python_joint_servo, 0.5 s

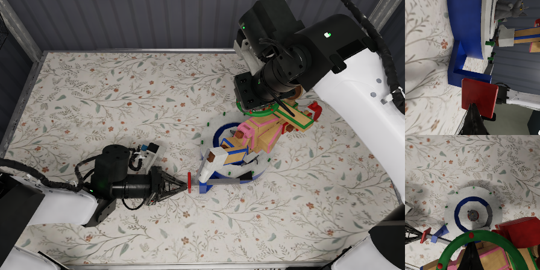R joints 32 101 112 -77 5 11, 345 -107 261, 40 14 -91, 34 -94 0, 0. L joints -28 96 20 43 51 -64, 218 40 60, 10 -94 -34, 4 -33 94, 0. Camera 3 4 709, 49 -2 -87, -1 -100 2
right.servo_j([0.563, 1.765, 1.955, -1.342, 0.091, 0.191])
right.gripper.move(0.000)
left.servo_j([-0.484, 1.680, 0.351, 0.758, 0.898, -1.110])
left.gripper.move(0.000)

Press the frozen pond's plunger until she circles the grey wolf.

left.servo_j([-0.257, 1.597, 0.318, 0.546, 1.037, -0.907])
